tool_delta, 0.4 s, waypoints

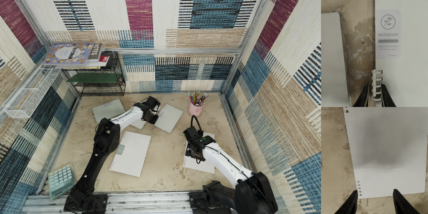R 187 825 333, 11 96 26, 95 -2 -32, 55. L -57 886 598, 19 92 33, 85 1 -52, 20. Camera 905, 0 78 63, 100 0 0

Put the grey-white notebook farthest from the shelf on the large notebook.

R499500501501500500501 L487499516500497499493
